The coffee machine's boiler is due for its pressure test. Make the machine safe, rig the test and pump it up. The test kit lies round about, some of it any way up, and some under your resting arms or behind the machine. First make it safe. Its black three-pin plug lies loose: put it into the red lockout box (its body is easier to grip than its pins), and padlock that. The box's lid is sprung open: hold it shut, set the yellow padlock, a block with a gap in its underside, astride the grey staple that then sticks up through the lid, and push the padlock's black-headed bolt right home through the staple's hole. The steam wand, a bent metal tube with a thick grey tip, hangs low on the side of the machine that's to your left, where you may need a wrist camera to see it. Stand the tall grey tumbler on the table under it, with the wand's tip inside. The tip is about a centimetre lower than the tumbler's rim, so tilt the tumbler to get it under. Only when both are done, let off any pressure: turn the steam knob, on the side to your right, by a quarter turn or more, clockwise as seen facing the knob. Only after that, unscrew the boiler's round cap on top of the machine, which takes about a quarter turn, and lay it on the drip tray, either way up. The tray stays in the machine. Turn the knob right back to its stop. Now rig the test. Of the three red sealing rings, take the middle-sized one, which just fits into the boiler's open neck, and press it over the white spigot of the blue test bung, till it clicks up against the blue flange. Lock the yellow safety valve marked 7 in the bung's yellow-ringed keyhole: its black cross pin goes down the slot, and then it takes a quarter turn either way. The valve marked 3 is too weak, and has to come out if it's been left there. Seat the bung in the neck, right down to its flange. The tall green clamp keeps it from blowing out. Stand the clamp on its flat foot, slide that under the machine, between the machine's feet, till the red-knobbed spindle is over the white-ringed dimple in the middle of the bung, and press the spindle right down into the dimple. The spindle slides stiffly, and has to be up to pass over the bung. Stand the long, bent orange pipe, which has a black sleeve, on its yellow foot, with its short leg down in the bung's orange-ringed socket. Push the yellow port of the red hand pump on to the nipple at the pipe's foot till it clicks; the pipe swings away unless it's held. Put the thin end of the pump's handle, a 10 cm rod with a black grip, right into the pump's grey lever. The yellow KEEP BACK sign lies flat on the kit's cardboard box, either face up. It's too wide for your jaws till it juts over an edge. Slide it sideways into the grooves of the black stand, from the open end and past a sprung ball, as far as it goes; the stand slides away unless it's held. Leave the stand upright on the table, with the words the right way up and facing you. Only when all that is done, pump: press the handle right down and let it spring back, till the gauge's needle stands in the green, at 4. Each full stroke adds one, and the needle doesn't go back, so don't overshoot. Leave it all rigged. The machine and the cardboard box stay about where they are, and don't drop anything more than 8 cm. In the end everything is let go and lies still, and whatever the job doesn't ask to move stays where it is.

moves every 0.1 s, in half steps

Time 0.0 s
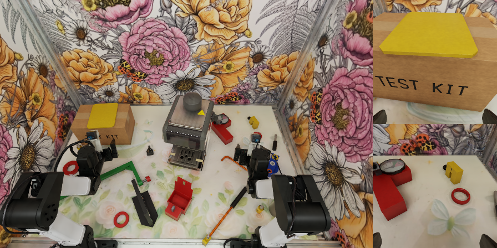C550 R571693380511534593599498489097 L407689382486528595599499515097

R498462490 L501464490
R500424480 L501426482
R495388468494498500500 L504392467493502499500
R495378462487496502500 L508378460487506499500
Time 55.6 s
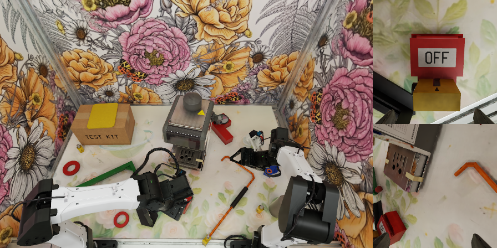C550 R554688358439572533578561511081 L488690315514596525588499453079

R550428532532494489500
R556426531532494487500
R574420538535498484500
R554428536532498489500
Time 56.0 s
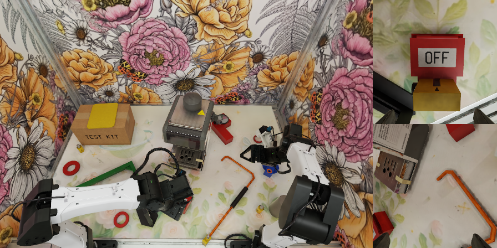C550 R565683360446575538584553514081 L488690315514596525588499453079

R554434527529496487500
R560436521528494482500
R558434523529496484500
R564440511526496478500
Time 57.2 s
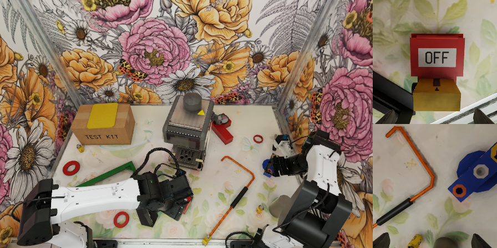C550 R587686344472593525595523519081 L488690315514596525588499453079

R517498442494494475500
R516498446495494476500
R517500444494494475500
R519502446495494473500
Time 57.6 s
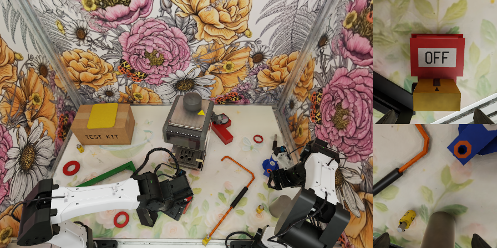C550 R589691332482598512597515520081 L488690315514596525588499453079

R517500450497494475500
R515492473504496482500
R515488484507498484500
R513488490508498486500
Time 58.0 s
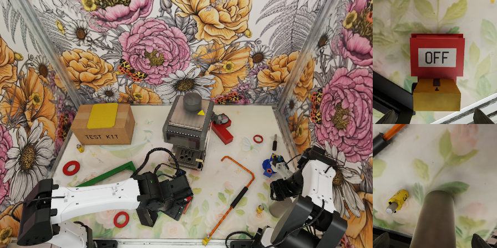C550 R591694322491600502597508523081 L488690315514596525588499453079

R511490491507500487500
R510488496510500487500
R509486503513500490500
R509484505514500491500
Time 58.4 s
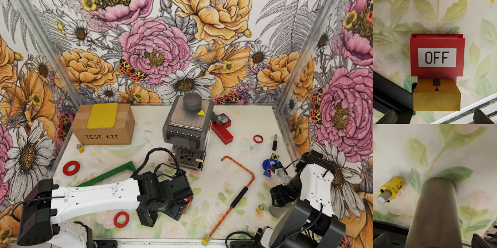C550 R592696317496600495597505524081 L488690315514596525588499453079

R507484510515502493500
R507484510515502493500
R506486511515502493500
R507484515517502494500
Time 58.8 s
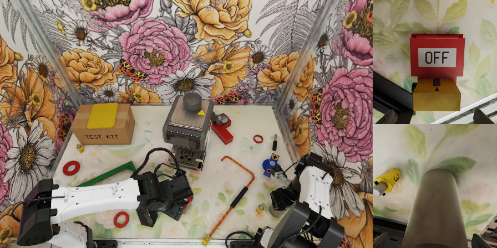C550 R592697314499600492597503525081 L488690315514596525588499453079

R506482520518502495500
R506480525520502497500
R503478528521502498500
R502478530521504498500
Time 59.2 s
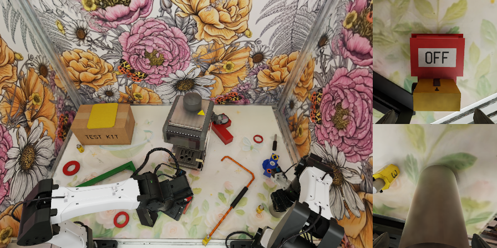C550 R592697314500600491597502526081 L488690315514596525588499453079

R502478530521504498500
R502478530521504498500
R502480530521504498500
R503484525517504500500
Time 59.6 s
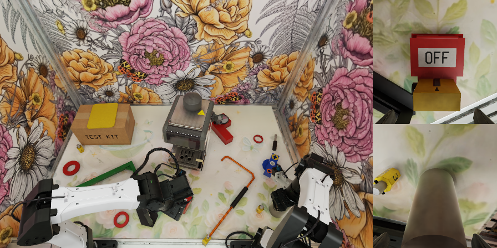C550 R592696315501600496597500525081 L488690315514596525588499453079

R505490521511502500500
R503494514506502500500
R502498507
hold
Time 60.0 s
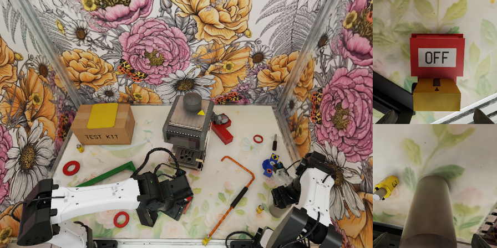C550 R593695317501600501597499524081 L488690315514596525588499453079

hold
hold
R499518501497502500500
R496532504497504500500
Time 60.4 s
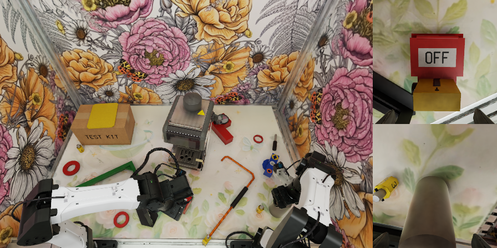C550 R593695318501600501597499523081 L488690315514596525588499453079

R496536502
R493540496
R494536497
R496534496
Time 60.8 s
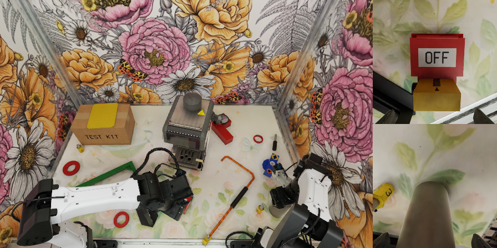C550 R593699318501600501598499521081 L488690315514596525588499453079

R496532496
R494532494
R494530494
R494528494
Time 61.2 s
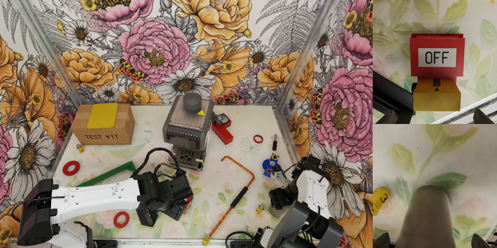C550 R593703319501600501598499521081 L488690315514596525588499453079

R494526494
R493520493
R494516492
R493512490496500502495
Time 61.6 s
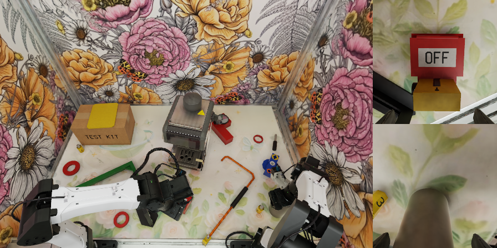C550 R594704319502600502598498521080 L488690315514596525588499453079

R493512490496498502495
R491512489494498503490
R491512489494498503490
R493510490496498502490
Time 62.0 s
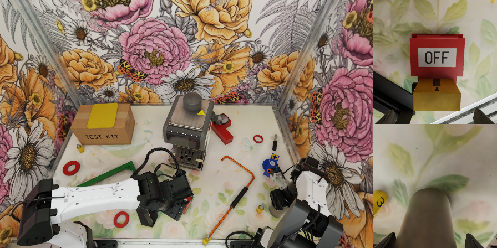C550 R593705318501600501598499521067 L488690315514596525588499453079

R494506494497498500490
R497504497497500500490
R500500500500500500490
R503500500500500500490
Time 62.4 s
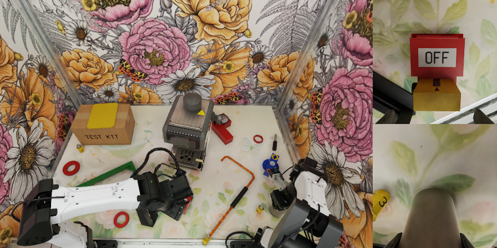C550 R592705318500600500598500521054 L488690315514596525588499453079

R503500500500500500490
R501500499500500500490
R501500499500500500495
R501500499500500500495
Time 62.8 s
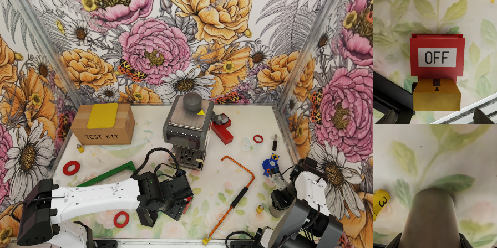C550 R592705318500600500598500521052 L488690315514596525588499453079

R501500499500500500495
R500500500500500500505
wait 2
R500460500 L499466518497494486506
R500420500 L495434537491488472506
R496388502503500500500 L494404552489482459500
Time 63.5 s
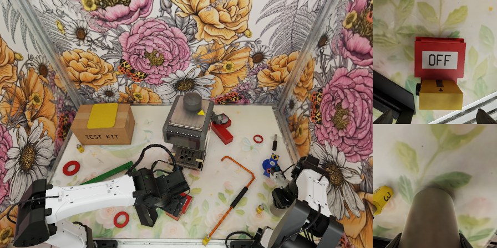C550 R593700319501600500598499521052 L486686318519595523590493457085

R489374500508500500500 L500386558488482452500
R460384489516500507500 L507384551486484451500
R437396487522498515500 L509388548486486451500
R422408492529498519500 L507392545483488451500
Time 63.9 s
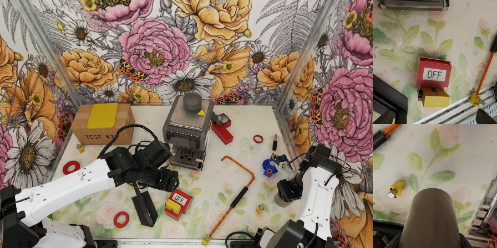C550 R590682320502599511598496522052 L484669328538590523591469471085

R421414499533498521500 L507390545483488451500
R417420509536498520500 L507386545485488449500
R414422514539500520500 L508382544486488448500
R407422522543500519500 L508382544485488447500
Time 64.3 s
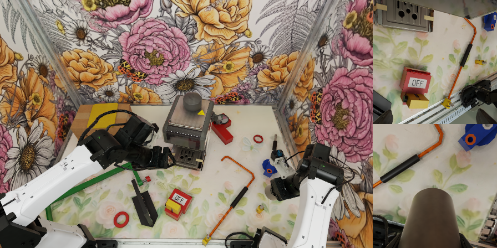C550 R579671321495596528597498525052 L483654338555580523584448483085

R403422526547504520500 L508378544486486445500
R413432527543506519500 L509386542486488448500
R428440528539510518500 L511396541485490452500
R451450531533512515500 L513418535486494459500
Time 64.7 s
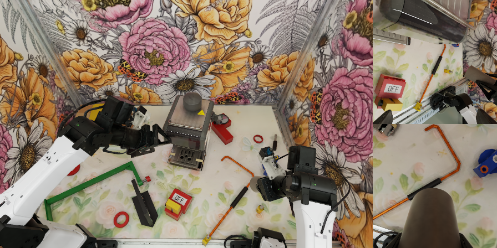C550 R565663322487589544596500528052 L481638345570567526570429494085

R458452535530512512500 L514422538488492461500
R463452536531514511500 L512418539486492459500
R467454535531512508500 L514416541492492462500
R467452535534514508500 L515434531498496470500
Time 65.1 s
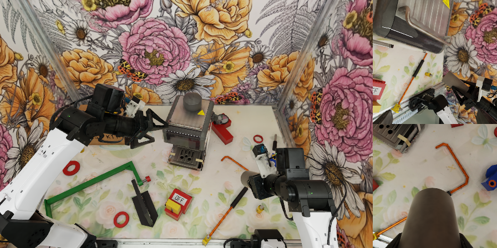C550 R558660324483584552596502528052 L480628350577558527559419504085

R464450538536516509500 L516460518500500480500
R456450541537514511500 L514476511501504487500
R454448542538516512500 L512478514503504489500
R456444543541520515500 L512478514504502490500
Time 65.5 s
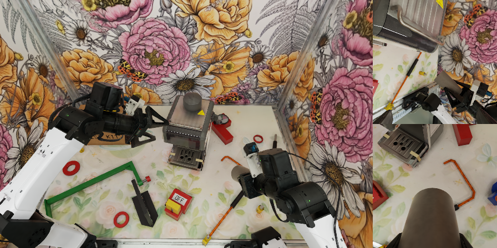C550 R549656326480578560595501531052 L481627350579555526556417506085

R456440546543520516500 L510480515505502491500
R449432548547522517500 L509482514505502491500
R440426551550522520500 L506486508506502494500
R449432548546522519500 L503490506
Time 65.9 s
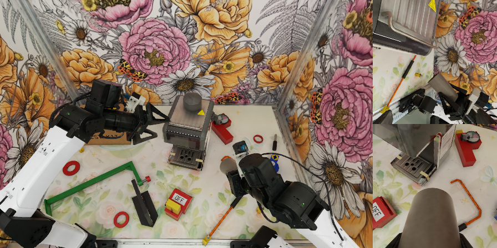C550 R538651329477567571595499532052 L482625352581552526553415504085

R449432553546524522500 L501496501
R444426552549524524500
R447428544544518523500
R441424544546516525500
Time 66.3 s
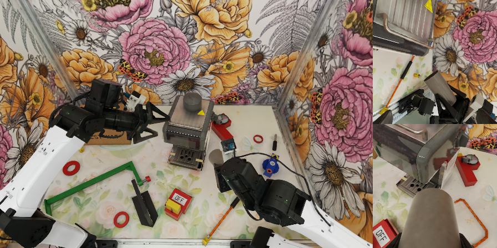C550 R529647333478555581596497529052 L482624352582551526552415503085

R439420544549518527500
R437422539547514526500
R433420538547514529500
R433416538550514529500
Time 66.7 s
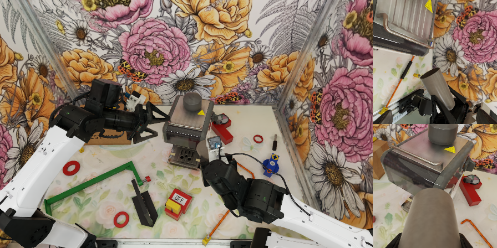C550 R518643338478540589596495526052 L482624352582551526552415503085

R431418534550512529500
R436416532550510529500
R441420529547510529500
R445422525544508529500
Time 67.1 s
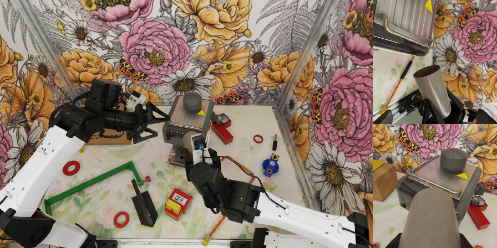C550 R507639343477523595597495525052 L482624352582551526552415503085

R450428521542508529500
R454434517540506527500
R472440509533506526500
R477444506530504526500
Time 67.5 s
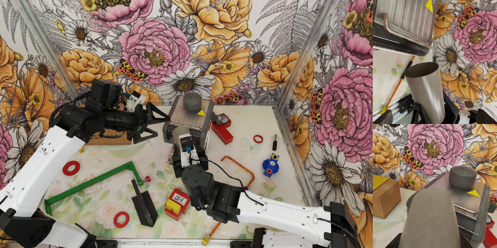C550 R499637346477509597597494524052 L482624352582551526552415503085

R482444505527504526500
R482450505525504524500
R487456502519504521500
R490458499516502521500
